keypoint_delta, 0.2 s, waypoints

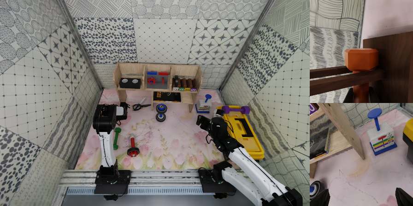R 331 691 418, 2 48 88, 90 37 -23, 91. L -386 848 509, -93 37 6, 37 92 12, 19. Camera 881, 1 78 62, 100 -1 0

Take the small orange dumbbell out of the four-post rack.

R500500500 L502491501489476498505511502
